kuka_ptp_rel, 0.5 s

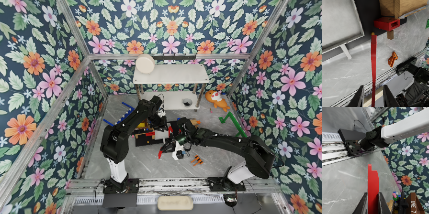R joints 48 89 53 -6 -59 -92, 146 62 190, -37 86 -35, 42 50 76, 16. L joints -29 104 91 -68 33 -23, 284 48 174, -15 -52 -84, -10 -84 54, 29. Camera -125 84 908, 63 -1 -78, -2 -100 0

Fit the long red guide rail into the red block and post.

R: PTP_REL {A1 0.11, A2 0.04, A3 -0.25, A4 0.88, A5 -0.02, A6 0.64}
R: GRIP(0.0)
L: GRIP(30.0)
